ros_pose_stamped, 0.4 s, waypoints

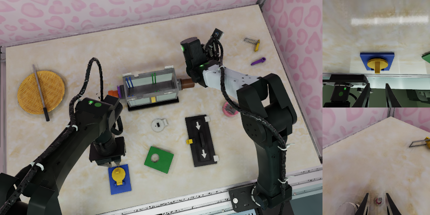R 554 -287 36, 62 -61 -50, -70 -71 0, 24. L 198 148 72, -50 2 -86, -3 -100 0, 23. Camera 156 3 767, 27 -6 -96, -21 -98 0
right_pose: {position: {x: 0.5545, y: -0.2871, z: 0.0359}, orientation: {x: 0.803, y: -0.329, z: 0.461, w: 0.188}}
right_gripper: {position: 0.0240}
left_pose: {position: {x: 0.1977, y: 0.1475, z: 0.0718}, orientation: {x: -0.965, y: 0.012, z: 0.261, w: 0.005}}
left_gripper: {position: 0.0226}

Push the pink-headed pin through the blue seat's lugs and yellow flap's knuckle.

right_pose: {position: {x: 0.5533, y: -0.2872, z: 0.0378}, orientation: {x: 0.803, y: -0.329, z: 0.460, w: 0.188}}
right_gripper: {position: 0.0000}
left_pose: {position: {x: 0.1976, y: 0.1478, z: 0.0719}, orientation: {x: -0.965, y: 0.012, z: 0.261, w: 0.005}}
left_gripper: {position: 0.0229}
